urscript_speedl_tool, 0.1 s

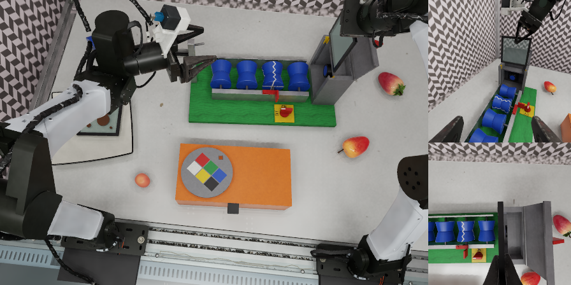R 296 529 451, 1 87 50, 100 1 -4, 5. L -13 538 407, 93 11 35, 35 0 -94, 70. Camera 799, 1 94 33, 100 -1 0

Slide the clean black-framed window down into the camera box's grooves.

speedl(in_tool([-0.013, 0.004, 0.012, 0.00, 0.00, 0.00]), a=5) # right
rq_move(255) # right
speedl(in_tool([0.000, 0.000, 0.000, 0.00, 0.00, 0.00]), a=5) # left
rq_move(62) # left
